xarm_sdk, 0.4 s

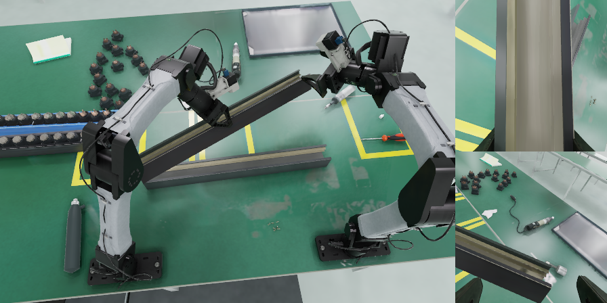R 428 -247 297, 71 58 -39, 69 -67 27, 91. L 360 12 178, -6 -58 -81, -81 -44 38, 57. Camera -125 35 837, 50 -3 -87, -9 -100 -2
right.set_servo_cartesian([428.2, -247.3, 296.5, 145.6, -61.7, 77.2])
right.set_gripper_position(842)
left.set_servo_cartesian([359.8, 12.5, 178.2, 155.2, -26.3, -50.0])
left.set_gripper_position(529)

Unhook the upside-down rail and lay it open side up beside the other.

right.set_servo_cartesian([404.0, -288.7, 306.6, 168.5, -56.0, 42.2])
right.set_gripper_position(847)
left.set_servo_cartesian([366.0, 3.0, 163.4, 174.1, -28.8, -72.9])
left.set_gripper_position(153)
